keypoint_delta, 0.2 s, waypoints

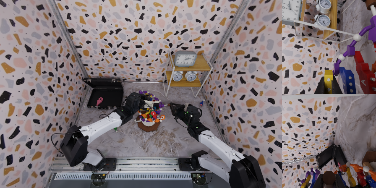R 226 673 459, -43 27 86, 6 96 -27, 16. L 65 606 479, 60 28 75, 7 92 -39, 11. Camera 879, 2 77 64, 100 -2 0

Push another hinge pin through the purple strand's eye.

R500499500499503498498495501 L498504506504512488505535484
